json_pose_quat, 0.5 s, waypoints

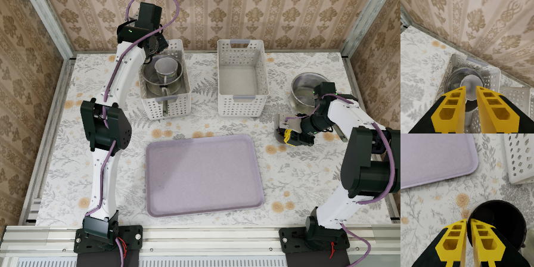R 308 -258 69, 8 44 -90, 99 -12 3, 6. L 583 194 209, 66 8 -75, 41 -87 27, 17. Camera -161 28 956, 48 0 -88, 0 -100 0
{"right": {"position": [0.308, -0.258, 0.069], "rotation": [0.139, -0.726, -0.649, -0.180], "gripper": 0.006}, "left": {"position": [0.583, 0.194, 0.209], "rotation": [0.053, 0.902, 0.247, 0.351], "gripper": 0.017}}

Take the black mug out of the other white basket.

{"right": {"position": [0.313, -0.260, 0.071], "rotation": [0.139, -0.722, -0.651, -0.188], "gripper": 0.000}, "left": {"gripper": 0.016}}
